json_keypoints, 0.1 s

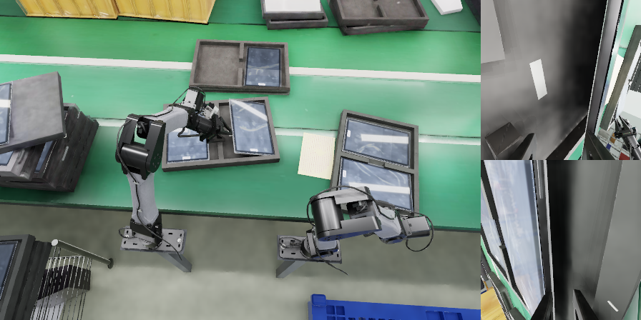R 147 -475 41, 69 -16 -70, -69 15 -71, 21. L 394 46 58, 11 -74 -66, 12 -65 75, 46. Camera -195 -30 963, 47 2 -88, 6 -100 1
{"right": {"points": [64.2, -456.1, 125.5, 161.4, -477.9, 55.5, 133.3, -471.7, 26.5]}, "left": {"points": [381.4, 135.2, 137.0, 398.3, 24.5, 82.7, 390.5, 67.4, 33.0]}}

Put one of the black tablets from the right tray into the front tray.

{"right": {"points": [64.8, -454.9, 130.8, 177.5, -480.1, 81.1, 129.7, -469.1, 24.0]}, "left": {"points": [381.6, 123.9, 138.7, 398.6, 5.1, 95.0, 389.6, 60.5, 28.1]}}
